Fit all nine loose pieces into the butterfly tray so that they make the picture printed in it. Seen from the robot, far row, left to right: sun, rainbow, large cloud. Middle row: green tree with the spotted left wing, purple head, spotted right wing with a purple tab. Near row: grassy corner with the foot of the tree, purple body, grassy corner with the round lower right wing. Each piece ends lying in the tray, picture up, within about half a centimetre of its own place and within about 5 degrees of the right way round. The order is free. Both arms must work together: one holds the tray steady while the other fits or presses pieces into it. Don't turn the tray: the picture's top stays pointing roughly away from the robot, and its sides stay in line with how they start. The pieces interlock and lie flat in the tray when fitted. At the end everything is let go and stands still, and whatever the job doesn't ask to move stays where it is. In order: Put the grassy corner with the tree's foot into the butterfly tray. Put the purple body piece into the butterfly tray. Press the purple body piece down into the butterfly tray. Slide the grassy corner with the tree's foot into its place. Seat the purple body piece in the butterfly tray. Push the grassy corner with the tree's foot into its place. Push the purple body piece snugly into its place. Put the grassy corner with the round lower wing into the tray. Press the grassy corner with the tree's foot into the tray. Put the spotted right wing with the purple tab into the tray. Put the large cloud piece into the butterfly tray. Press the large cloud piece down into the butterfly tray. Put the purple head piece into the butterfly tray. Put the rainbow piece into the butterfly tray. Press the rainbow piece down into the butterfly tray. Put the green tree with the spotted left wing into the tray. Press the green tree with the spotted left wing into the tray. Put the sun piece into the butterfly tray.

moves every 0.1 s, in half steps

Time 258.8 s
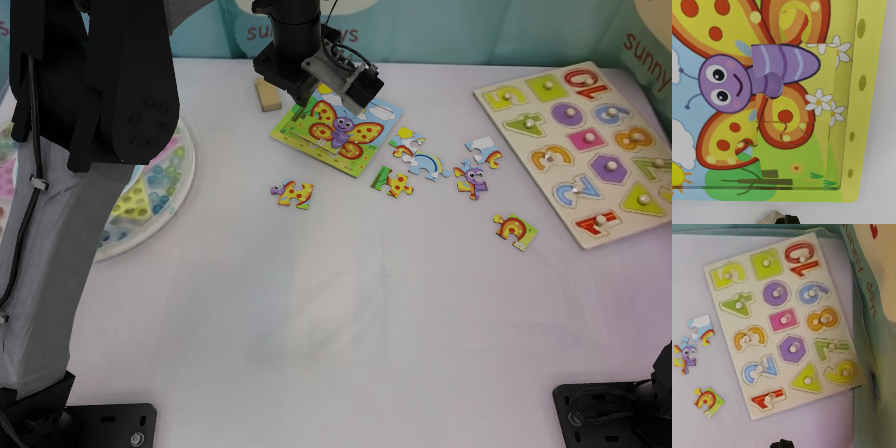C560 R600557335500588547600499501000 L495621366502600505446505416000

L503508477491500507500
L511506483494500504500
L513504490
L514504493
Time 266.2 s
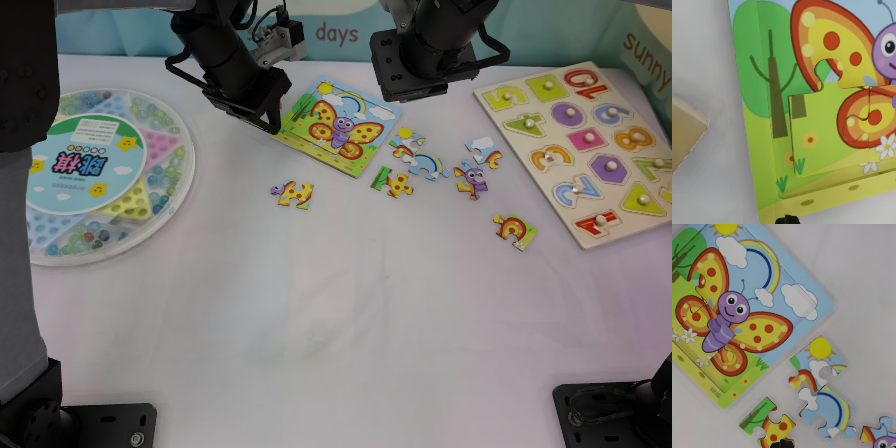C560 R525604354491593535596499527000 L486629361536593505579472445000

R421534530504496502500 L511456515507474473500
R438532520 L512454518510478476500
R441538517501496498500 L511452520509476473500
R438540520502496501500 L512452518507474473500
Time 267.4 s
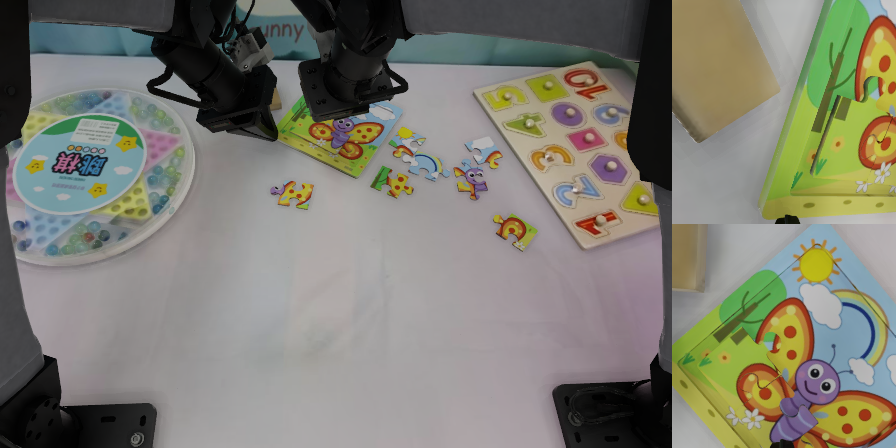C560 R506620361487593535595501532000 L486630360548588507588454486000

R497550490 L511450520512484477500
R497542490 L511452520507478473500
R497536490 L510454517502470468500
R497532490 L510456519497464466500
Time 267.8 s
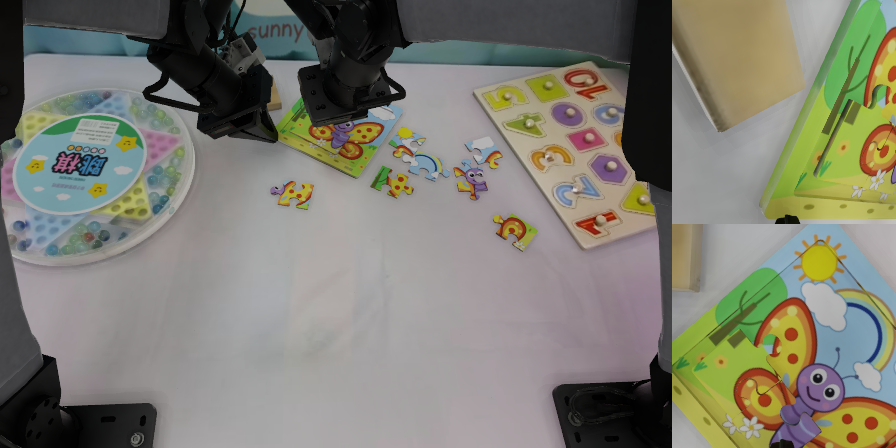C560 R506621361487593535595501532000 L486631360552585508586448500000

R498532488495500496500 L510454519495462465500
R501532487495500496500 L511460520496468468500
R501532487495498496500 L511466520499472470500
R501528487495500496500 L510466519505482476500
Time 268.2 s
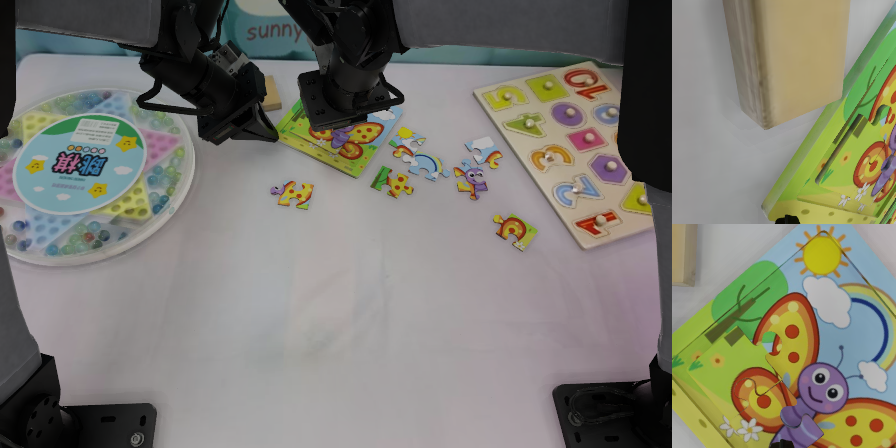C560 R506624360488593534595500533000 L486631360557581510579442519000

R499516493 L510466517510490480500
R497506497 L508466516512494486500
L507466514514498486500
R501496503 L507466514513500488500
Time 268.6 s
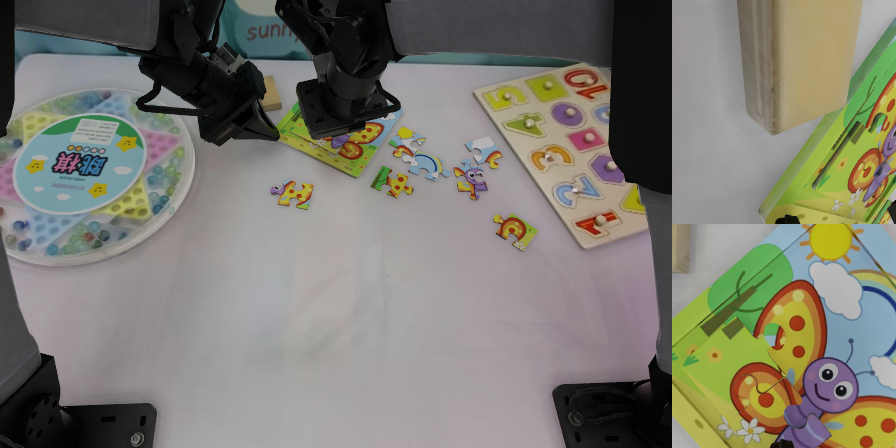C560 R506626359489594533595500533000 L486630361559580511577440523000

R501496503 L506466511515500489500
R501496503 L505466513515500489500
R501496503 L505468513515500491500
R501496503 L504474517511500494500
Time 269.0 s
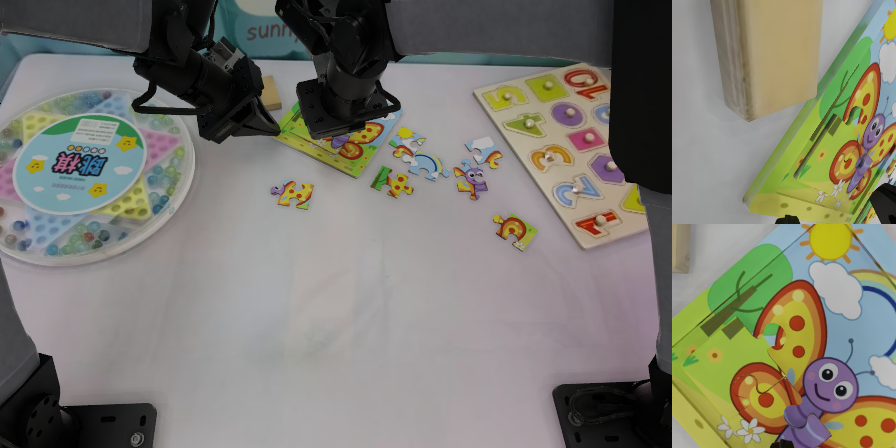C560 R506626359489594533595500533000 L487627361562577515574436521000

R499496502 L504488510506502496500
hold
hold
hold
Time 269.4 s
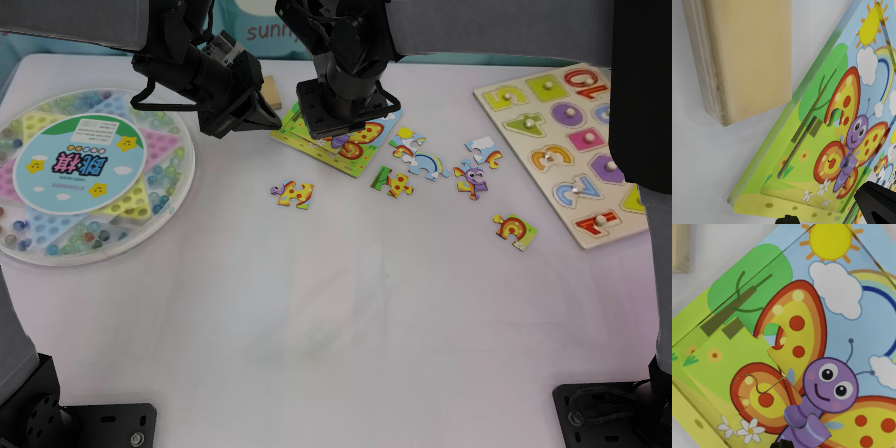C560 R506626359489594533595500532000 L487626362563576516573435519000

R499496502
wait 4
R499506502 L497512501
R499512502 L497520503
R497518503 L497526503
R497518503 L499526502
R499524502 L500534500
R500528500 L499538497
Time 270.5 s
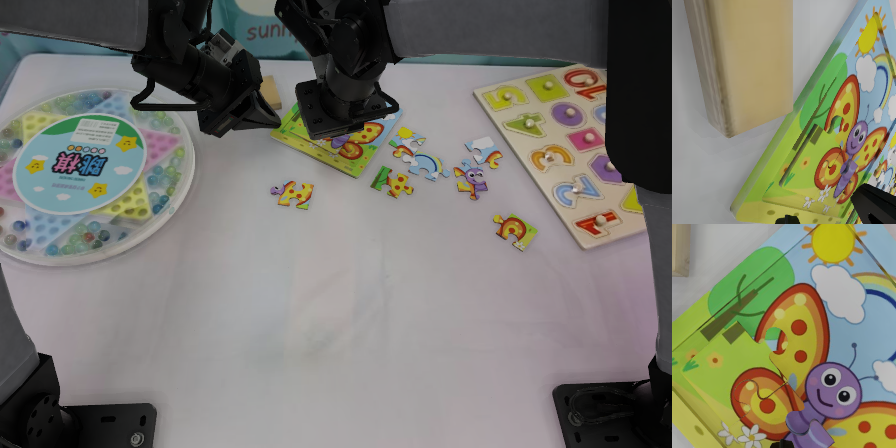C560 R505627360488593534595500532000 L487627363563575517573434519000

R500524500 L498536495
R501530498 L497538492
R504534495 L495540491
R506534496 L496542490
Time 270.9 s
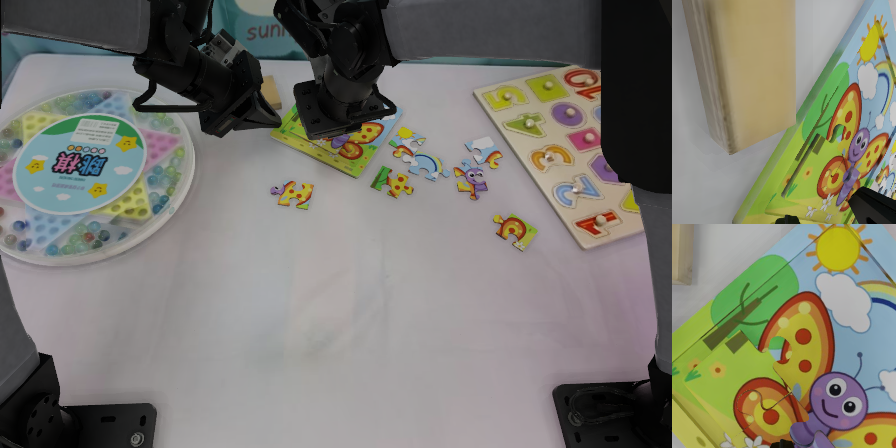C560 R504628360488593534595501532000 L487627364564575518573434518000

R507530494 L495542485
R507526494 L496538483495500502500
R507524494 L496534483495502502500
R507524492 L498532484495502502500
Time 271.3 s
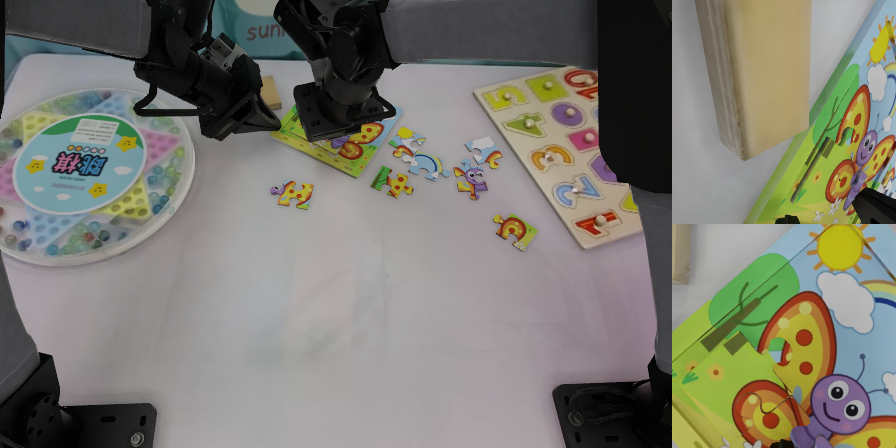C560 R504628360488593534595501532000 L486629364564575518573434518000

R507524492 L497530486495502502500
R507520494 L497528486495500502500
R503510497 L498522488
R503508499 L499514493
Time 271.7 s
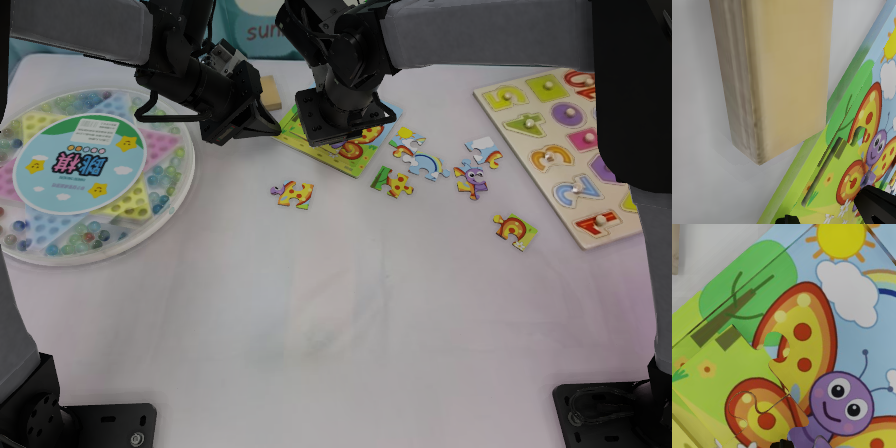C560 R505630360488593534595500532000 L486631363564575517572433518000

R503508497 L497514492
R503508497 L497514492496500505500
R503508497 L497514492496500505500
R503508497 L497512492496500505500
R503506497 L497512492494500504500
R503506497 L497512492496500505500
R503506497 L497512492496500505500
R503506497 L496512494
R503506497 L496510494
R503506497 L495510496
R503506497 L497510497
R503506497 L497510497
R503506497 L497510497
R503506497 L495510496
R503506497 L495510496
R503506497 L497510497
R503506497 L498510495
R502506496 L497510497
R495506496 L495510496
R491506494 L495510496
R487506495 L495510496
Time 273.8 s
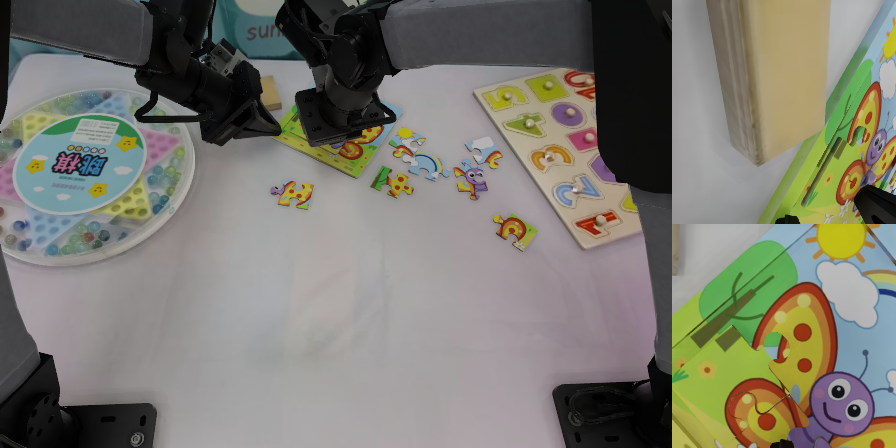C560 R505630360488593534595500532000 L486631363564575517573433517000

R483506495 L497510497
R477506493 L497510497
R475506492 L497510497
R479506489 L495510496
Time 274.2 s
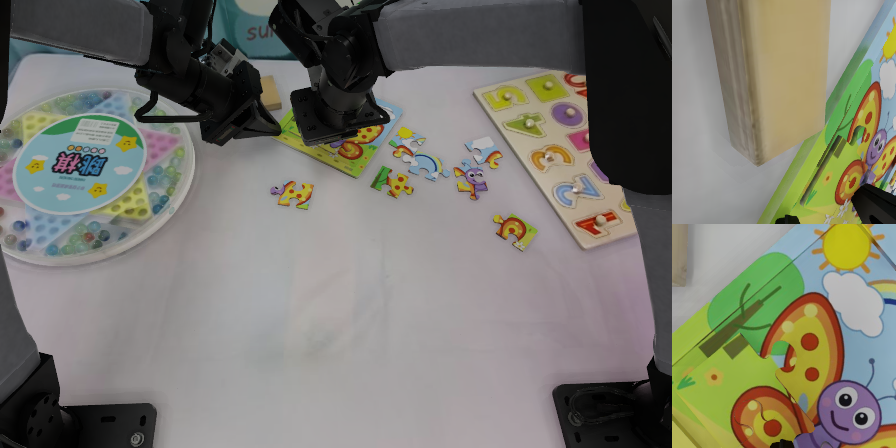C560 R503630361489593536595499531000 L486631363564575517573433517000

R484506487 L495510496
R486506486494496500500 L497510497
R488506487494496500500 L497510497
R486506486494496500500 L497510497
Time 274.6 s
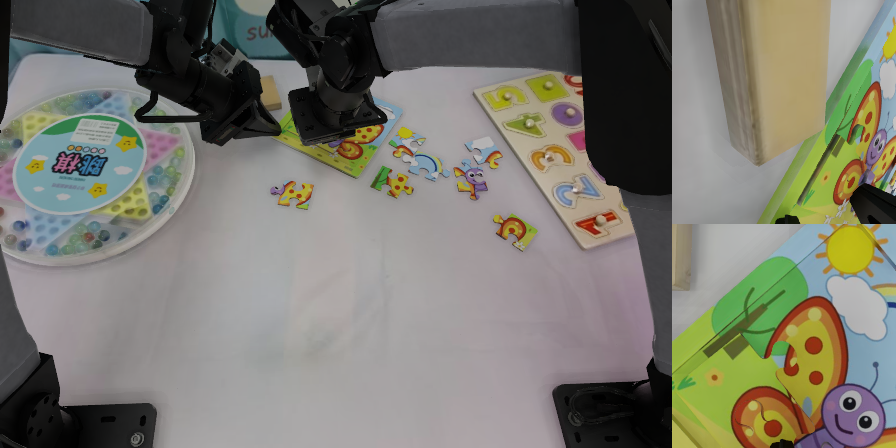C560 R503630361489592536595499531000 L486631363564575517573433517000

R488506487494496500500 L495510496
R493506486494498498500 L495510496
R496506488 L495510496
R498506488 L497510497
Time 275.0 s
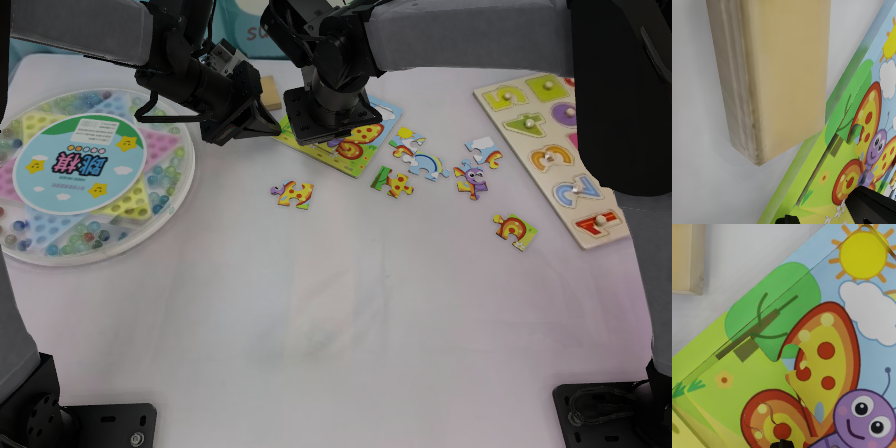C560 R501630361489592536595499532000 L486631363564575517573433517000

R501506487 L497510497
R502504490 L497510497
R502504490 L495510496
R502504490 L495510496
R502506490 L495510496
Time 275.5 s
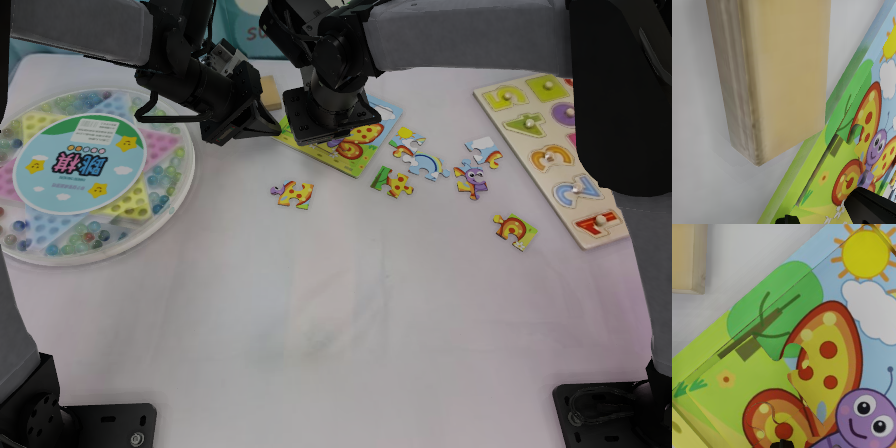C560 R501630361489593536595499532000 L486631363564575517573433517000

R502504490 L498510495
R503504493 L498510495
R503504493 L497510497
R503504493 L495510496
R505504493 L495510496
R504504495 L495510496
R504504495 L497508497
R504504495 L497510497
R504504495 L497510497
R504504495 L495510496
R504504495 L495510496
R504504495 L495510496
R504506495 L497510497
R504508495 L498510495
R500508494 L497508497
R497508492 L495510496
R493508491 L495510496
R489508489 L495510496
R492508493 L497510497
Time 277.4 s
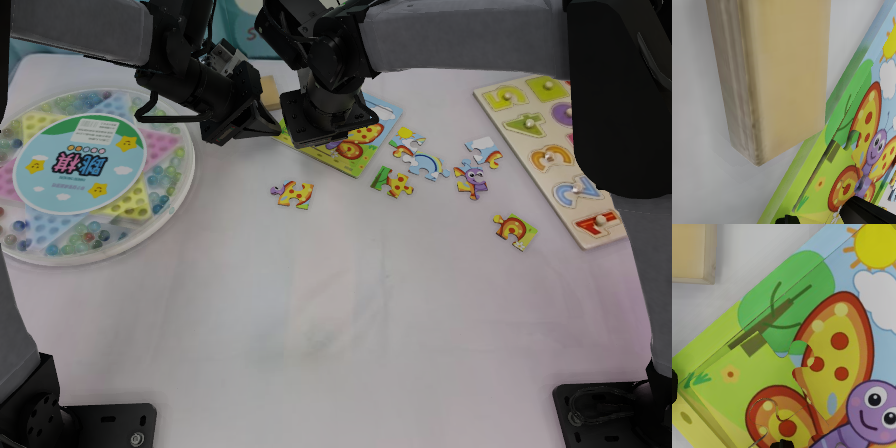C560 R500630359489593535595499532000 L486631363564574517573433517000

R495508496 L497510497
R498508499 L497510497
R498508499 L495510496
R498508499 L495510496
R497508501 L495508496
R497508501 L497510497
R497508501 L498510495
R500508500 L497510497
R499506502 L495510496
R498508499 L495510496
R498508499 L497510497
R498508499 L495510496
R498486504 L495510496
R500464506 L495510496
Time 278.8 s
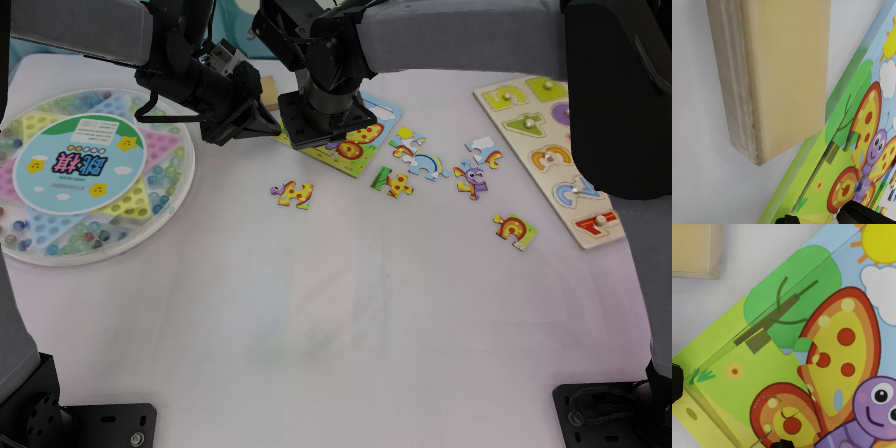C560 R500630358490594533595499532000 L486631363564574517573433517000

R503460525502498501500 L498510495
R507458546 L497510497
R510454567511500505500 L497510497
R508452577515500506500 L495508496
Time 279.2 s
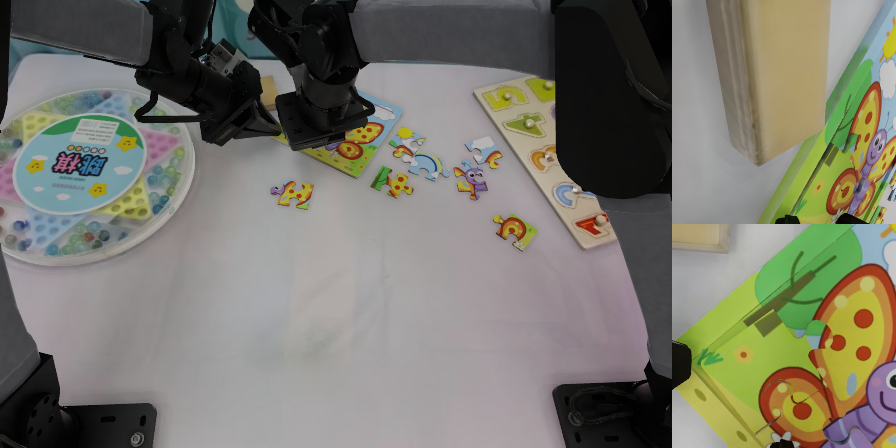C560 R500630357490596525594500534000 L486631363564574517573433517000

R508450581519502508500 L495510496
R509456579523502507500 L495510496
R509462573524502505500 L497510497
R508468570526502506500 L497510497
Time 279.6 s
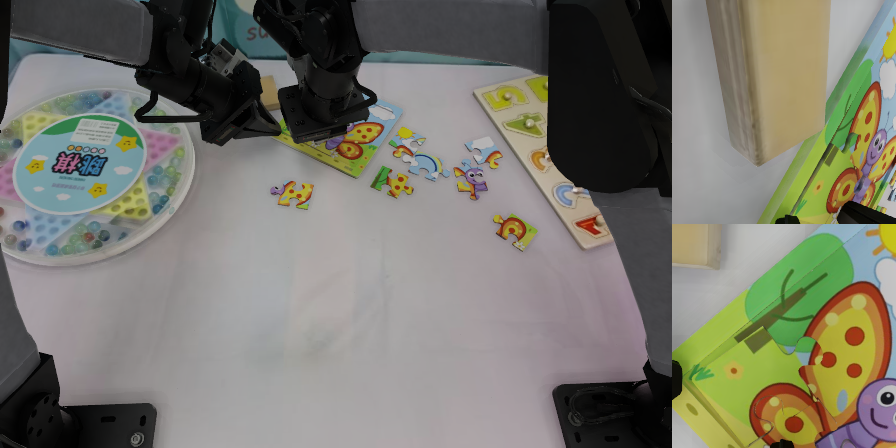C560 R500630358490597523594502535000 L486631363564574517573433517000

R507474572526502504500 L495510496
R507478574526504506500 L495508496
R509482573524504504500 L495510496
R509482573524504504500 L497510497
R509482573524504504500 L497510497
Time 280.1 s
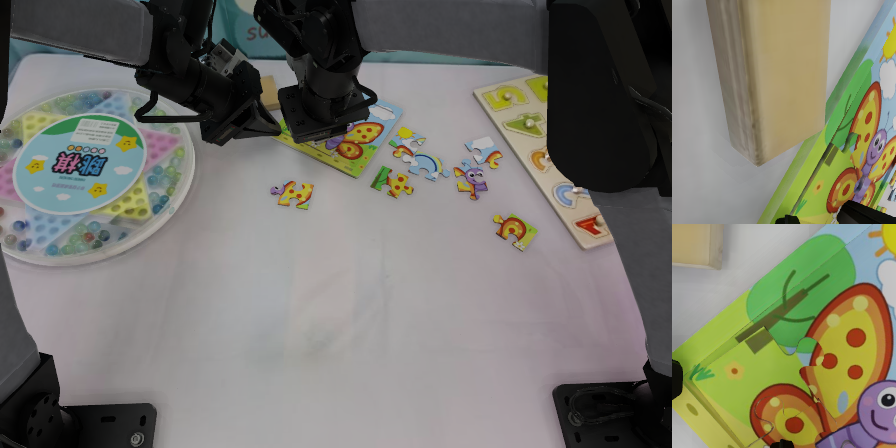C560 R500630359489597523593502536000 L486631363564574517573433517000

R509482573524504504500 L497510497
R509482573524504504500 L495510496
R509482573524506504500 L495510496
R509482573524506504500 L495510496
R510482571524506504500 L497510497
R510482571524506504500 L497510497
R510482571524506504500 L497510497
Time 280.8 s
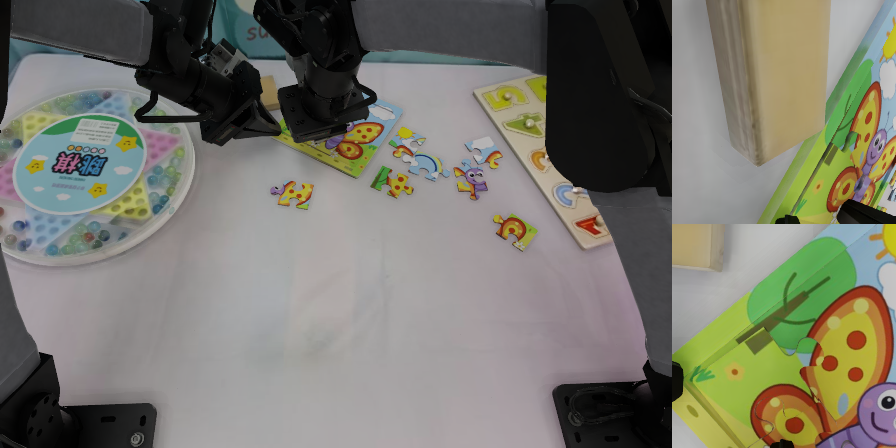C560 R500630359489597523593502536000 L486631363564574517573433517000

R510482571526506504500 L495510496
R509482568524506504500 L495510496
R507482557523504503500 L495510496
R500484537516502502500 L497510497
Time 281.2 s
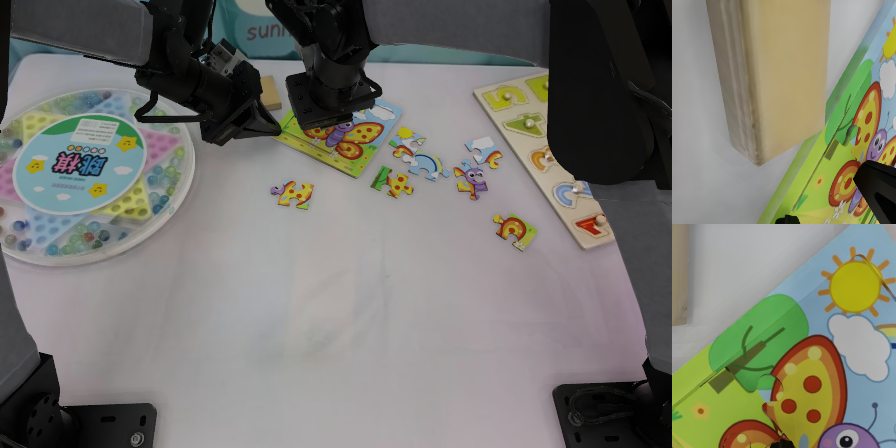C560 R502630366489595530594500534000 L486631363564574517572433517000

R494484519512500503500 L497508497
R489484506507498503500 L495510496
R489486500 L495508496
R489484495 L495510496
